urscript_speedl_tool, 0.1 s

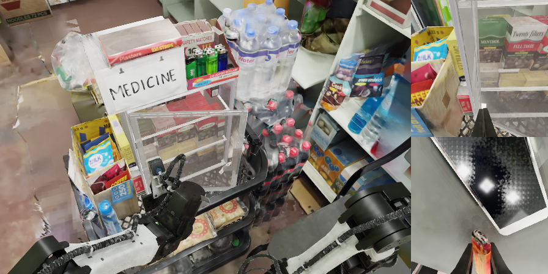R 389 971 264, 0 100 0, 86 0 -51, 19. L -125 697 436, -41 27 87, 91 1 42, 0. Camera 855, 1 77 64, 100 -1 0

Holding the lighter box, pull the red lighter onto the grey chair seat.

speedl(in_tool([-0.005, -0.003, 0.005, 0.02, -0.02, 0.01]), a=5) # right
rq_move(212) # right
speedl(in_tool([0.000, 0.000, 0.000, 0.00, 0.00, 0.00]), a=5) # left
rq_move(255) # left
